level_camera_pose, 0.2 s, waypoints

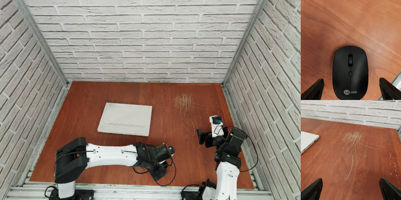R 269 748 414, -22 43 88, 97 1 24, 88. L 21 860 272, 26 95 16, 52 0 -86, 87. Camera 900, -1 78 63, 100 2 0
R567687354478543588597501524088 L505715318526595516552500414087

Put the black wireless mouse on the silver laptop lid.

R567687353478543588597500524088 L506720319525596515551500414079
